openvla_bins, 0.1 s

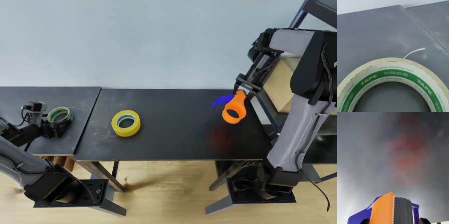R 305 -61 641, -27 74 62, 81 52 -27, 45. L -477 32 648, 34 -41 85, 93 28 -24, 91. Camera 551, 2 -62 -78

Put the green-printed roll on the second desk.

128 128 128 128 128 128 0 127 125 117 127 128 128 255
